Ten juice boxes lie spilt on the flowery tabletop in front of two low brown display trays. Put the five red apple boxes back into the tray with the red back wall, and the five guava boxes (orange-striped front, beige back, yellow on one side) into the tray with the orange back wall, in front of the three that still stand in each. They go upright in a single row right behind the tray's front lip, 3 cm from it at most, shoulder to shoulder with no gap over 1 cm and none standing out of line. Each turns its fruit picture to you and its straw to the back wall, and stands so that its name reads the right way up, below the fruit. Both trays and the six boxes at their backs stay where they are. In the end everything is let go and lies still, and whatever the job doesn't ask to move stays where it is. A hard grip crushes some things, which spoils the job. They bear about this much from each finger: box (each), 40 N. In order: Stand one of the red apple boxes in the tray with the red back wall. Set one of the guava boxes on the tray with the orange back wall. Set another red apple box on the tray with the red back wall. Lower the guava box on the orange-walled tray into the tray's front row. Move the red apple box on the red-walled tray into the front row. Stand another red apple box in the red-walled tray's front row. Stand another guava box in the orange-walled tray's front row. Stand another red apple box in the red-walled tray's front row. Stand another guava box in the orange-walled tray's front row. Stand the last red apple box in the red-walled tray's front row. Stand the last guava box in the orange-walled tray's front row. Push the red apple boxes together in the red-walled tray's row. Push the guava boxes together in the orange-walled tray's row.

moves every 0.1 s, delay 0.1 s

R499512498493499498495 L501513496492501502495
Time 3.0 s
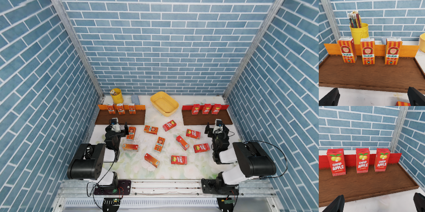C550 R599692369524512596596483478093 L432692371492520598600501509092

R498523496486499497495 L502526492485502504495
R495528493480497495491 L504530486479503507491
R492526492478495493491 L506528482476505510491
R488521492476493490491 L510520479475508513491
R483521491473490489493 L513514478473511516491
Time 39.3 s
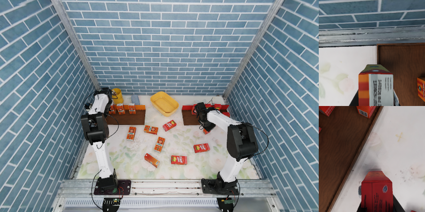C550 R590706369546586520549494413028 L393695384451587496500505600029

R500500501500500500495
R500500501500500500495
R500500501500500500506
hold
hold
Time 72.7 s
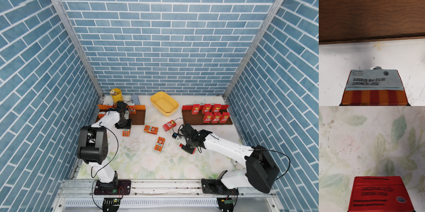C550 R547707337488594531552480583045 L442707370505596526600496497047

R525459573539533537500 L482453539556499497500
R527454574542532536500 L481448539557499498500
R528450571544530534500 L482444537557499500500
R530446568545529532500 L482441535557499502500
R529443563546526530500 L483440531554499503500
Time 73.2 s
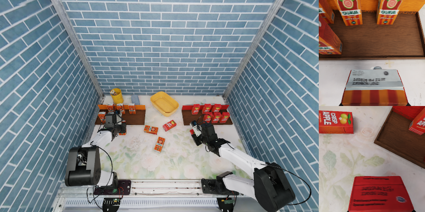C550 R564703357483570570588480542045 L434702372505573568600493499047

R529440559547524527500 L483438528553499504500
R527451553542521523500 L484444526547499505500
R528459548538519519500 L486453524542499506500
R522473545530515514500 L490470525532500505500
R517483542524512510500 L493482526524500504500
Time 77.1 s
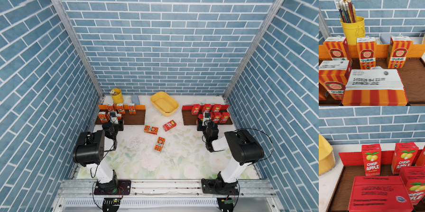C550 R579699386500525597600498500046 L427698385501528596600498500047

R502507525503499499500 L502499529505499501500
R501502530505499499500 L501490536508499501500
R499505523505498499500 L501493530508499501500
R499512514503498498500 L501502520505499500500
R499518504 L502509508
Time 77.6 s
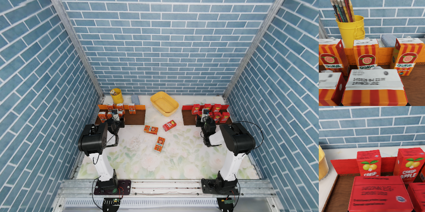C550 R580703396501522598600498499046 L427702394501526597600499500047

R500517500499498498500 L502509504
R500508500 L502500505503499500500
R500502501 L502501504
L502501503
L502501503
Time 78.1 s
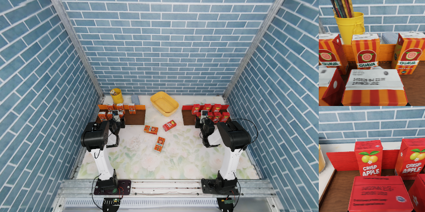C550 R580708396501524597600497500046 L427705395501525597600499500047

L502501503
L502501503
L502501503
L502501502
L502501501
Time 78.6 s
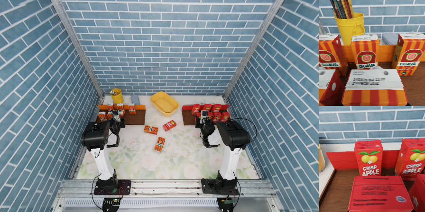C550 R580708396500523597600497501046 L427705396500524597600500500047

hold
hold
hold
hold
R500501499499500500514 L500501499499501500514
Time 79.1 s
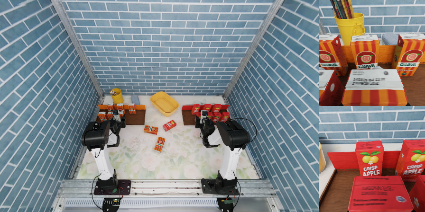C550 R580708396500522597600496501046 L427705396499524597600499501047

R500501499499500500513 L500501499499501500513
R500501499499500500509 L500501499499501500508
R500504498
R500504498 L500502499
R500504498 L500502499
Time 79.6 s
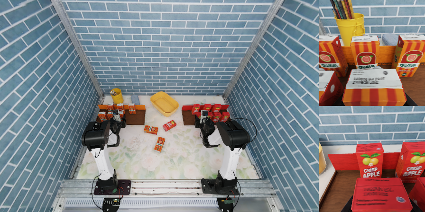C550 R580707396500521598600496501058 L427705396499524597600499501059

R500504498 L501501498
R500504498 L501501497
R500503499 L500499493
R500502499 L500497490
L499494481
L497491475499500500500
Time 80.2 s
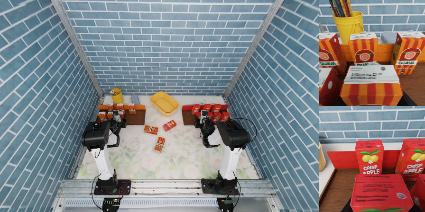C550 R580708396500523597600496501058 L428705395501526597600499500059

L496499461492499499500
L496509451486499497500
L507513447481501495500
L518514448477504493500
L530514456474506493506
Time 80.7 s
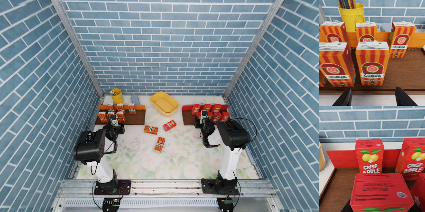C550 R580708396500523597600496501058 L428703380501535594600496500059

L536517461471507492506
L544525463465509492509
L543526464462508493506
L545520463460507496508
L547517460459507498505
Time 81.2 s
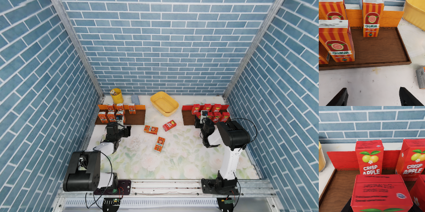C550 R580708396500523597600496501058 L444702370516559579599487489071

L548517456457506502500
L546516454455506505500
L546517452453505510500
L544517451452505515500
L543514450454505520500
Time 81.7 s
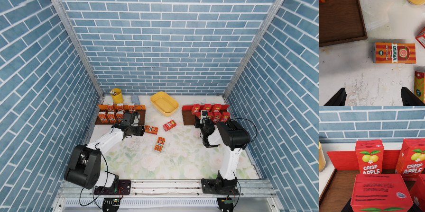C550 R580708396500523597600496501058 L470701361526587542596481479074

L540511451456506523500
L539509457461506525500
L539507463466506526500
L537509474475506523500
L534512483482505519500
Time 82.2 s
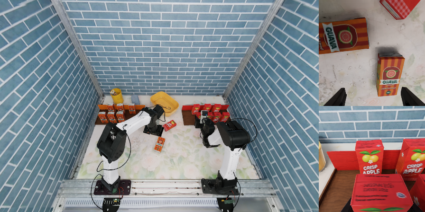C550 R580708396500523597600496501058 L497703353510599500595490470074

L511515483487502516500
L492518482489500514500
L480513482491499513500
L481509488494498511500
L483508490495499509500
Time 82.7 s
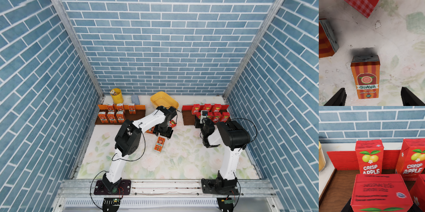C550 R580708396500523597600496501058 L508707350502599489594495465074

L484508491495499509500
L485508491496499508500
L485508491496499508500
L487507492496499507500
L490506494497500506500
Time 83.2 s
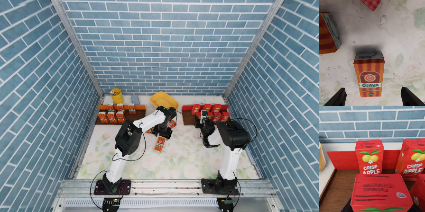C550 R580708396500523597600496501058 L506708349497599488594498466074

L493504496498500504500
L497501498
hold
hold
hold
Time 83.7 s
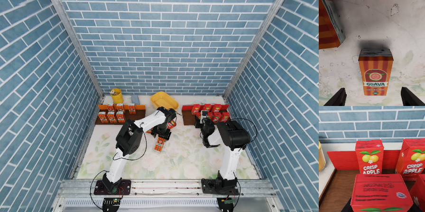C550 R580708396500523597600496501058 L503709348493599485594502466074

hold
L504503503501500498500
L507507504503499496500
L507515503503499497500
L507522502502500497500
L506523502502500497500
L505525501
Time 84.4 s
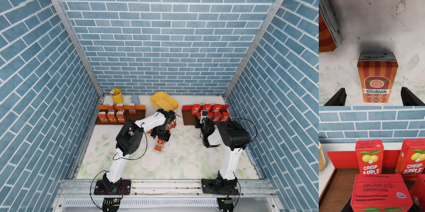C550 R580708396500523597600496501058 L503714347492599485594502467074

L504523501501500498500
L504519501
L506512503501500498500
L505508503
L506504503
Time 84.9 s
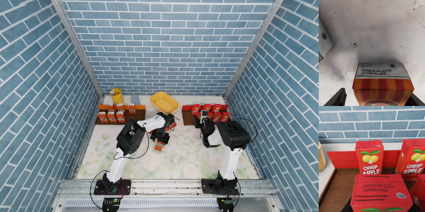C550 R580708396500523597600496501058 L501720346492598484595503468074

L506503503
L506502503501500498495
L506502503501500498495
L505502502501500498491
L505500502501500498491
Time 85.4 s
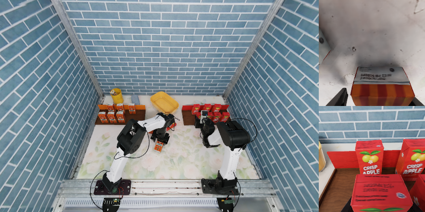C550 R580708396500523597600496501058 L502722347492598484595503468069

L504499501501500498491
L502499500500500499491
L501499500500500499491
L500499499500500500491
L500499499500500500491
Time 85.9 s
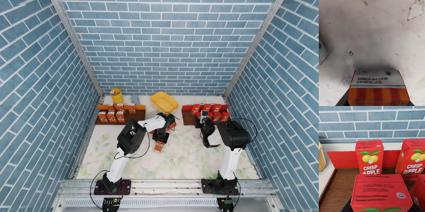C550 R580708396500523597600496501058 L503722347494599485595501468052

L499499499500500500491
L498499500500500500491
L498499500500500500495
L498499500500500500495
L499499499500500500495
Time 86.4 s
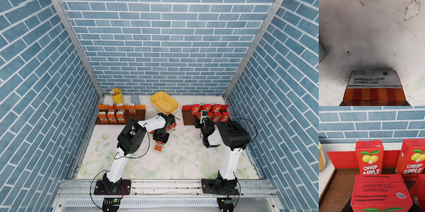C550 R580708396500523597600496501058 L503722347494599485595501468047

L499499499500500500506
hold
L499499499
hold
hold
L499498499
L499498499
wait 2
R500500499 L498497499499500501500
R500499498 L497496498
R500497494501500500500 L499492499
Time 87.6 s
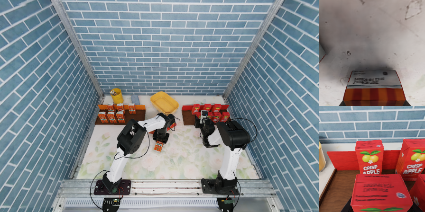C550 R580708396500523597600496501058 L503722347494599485595501468047

R499495491 L501488500500501500500
R499493483 L503482508504501497500
R498491478 L506477515508501493500
R498505462494501502500 L501467525517500487500
R497519450487502503500 L496461533524500482500
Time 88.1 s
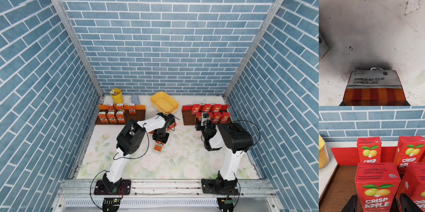C550 R580707389499524597600496502058 L503720347495599487595500467047

R491522448480501508500 L481461539530498481500
R485521452475500513500 L473463546535497481500
R477514469472500518508 L469468548539496483500
R472518478468501521508 L468468550542496484500
R466526484460502523506 L470465553545495485500
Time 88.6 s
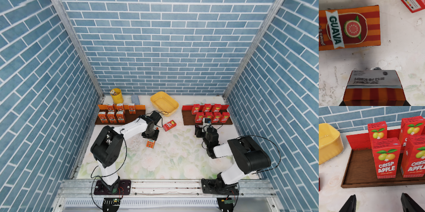C550 R574705374494538592599510503063 L488710352513598515596492472047

R462529485456502524500 L470460556547494485500
R460526483452505524505 L470455556548493487500
R459524480449507524500 L469452556549493489500
R458522478446511521506 L470449554549492491500
R459525476443513519500 L470446553549492493500
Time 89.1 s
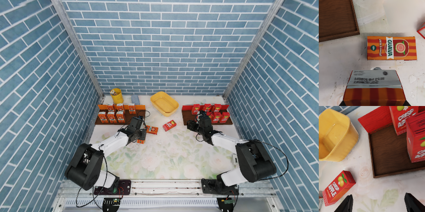C550 R557703376478566571591541490071 L470705360520582554597490479047

R460526473440516514500 L470443550549491495500
R462522471440518511500 L469439548549491496500
R463518472441520506500 L469438544548490497500
R465515471443521502500 L469436542547490498500
R469514472446521498500 L472440539544490500500
